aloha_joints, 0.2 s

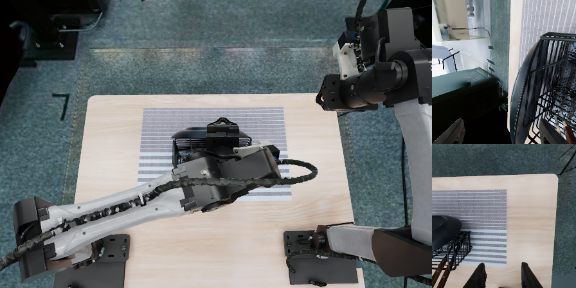R joints 6 87 102 -86 -4 7, 303 -267 280, 32 10 -94, 1 -99 -10, 36. L joints -71 103 94 -57 -45 30, 243 -40 221, 76 -5 -65, -65 0 -76, 75. Camera 36 -14 814, 30 -2 -95, -2 -100 1
[-1.244, 1.797, 1.633, -0.987, -0.778, 0.517, 0.80, 0.100, 1.518, 1.782, -1.503, -0.072, 0.117, 0.39]

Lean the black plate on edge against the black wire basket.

[-1.308, 1.799, 1.796, -1.277, -0.798, 0.419, 0.80, 0.103, 1.528, 1.786, -1.509, -0.077, 0.113, 0.40]
